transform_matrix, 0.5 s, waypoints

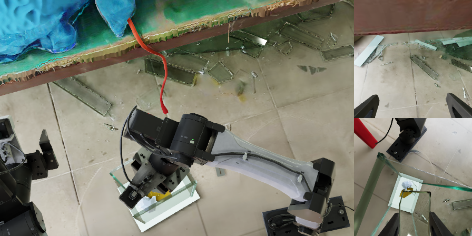R 146 88 306, -21 44 -88, 79 60 11, 41. L 272 322 358, 82 -1 -57, -1 -100 1, 92. Camera 11 53 1321, 24 -5 -97, -20 -98 0
right matrix: -0.574 0.792 -0.209 0.146 0.670 0.601 0.435 0.088 0.470 0.110 -0.876 0.306; gripper: 0.041
left matrix: 0.571 -0.007 0.821 0.272 0.007 -1.000 -0.014 0.322 0.821 0.014 -0.570 0.358; gripper: 0.092

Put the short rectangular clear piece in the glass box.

right matrix: -0.611 0.775 -0.162 0.148 0.621 0.595 0.510 0.091 0.492 0.211 -0.845 0.332; gripper: 0.035
left matrix: 0.570 -0.008 0.822 0.272 0.007 -1.000 -0.014 0.322 0.822 0.013 -0.570 0.358
